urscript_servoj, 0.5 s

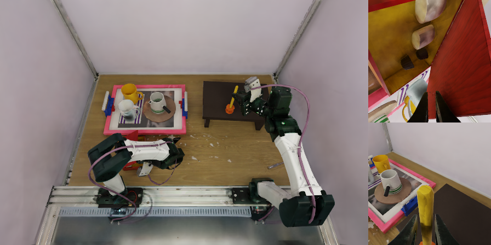R joints 3 60 59 -20 -34 -12, 330 -193 323, 75 59 -30, 62 -78 0, 10. L joints -62 97 51 -81 -47 96, 181 226 91, 45 70 -55, -30 70 65, 0. Camera -173 16 950, 51 0 -86, 0 -100 0
servoj([0.0545, 1.0535, 1.0342, -0.3467, -0.5896, -0.2168]) # right
rq_move(227) # right
servoj([-1.0766, 1.6893, 0.8961, -1.4114, -0.8275, 1.6704]) # left
rq_move(255) # left

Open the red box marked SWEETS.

rq_move(255) # right
servoj([-0.8359, 1.4178, 0.9578, -1.4846, -0.6707, 1.5000]) # left
